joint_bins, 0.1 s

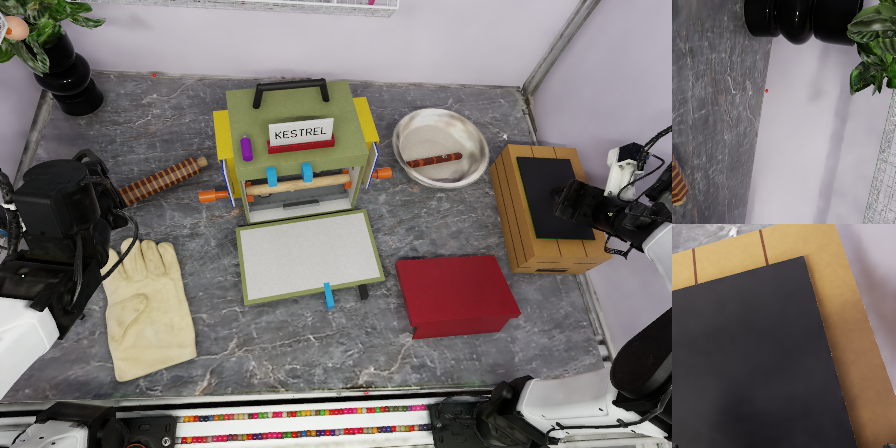R joints -37 91 59 -19 -22 -12, 365 -505 121, 69 -6 -73, -25 -96 -15, 85. L joints -9 64 37 2 -24 -102, 365 317 203, 88 28 -38, 36 14 92, 41. Camera 12 22 734, 44 -10 -89, -5 -99 9

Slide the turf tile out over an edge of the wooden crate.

129 129 128 128 127 128 239 128 128 128 128 128 128 113
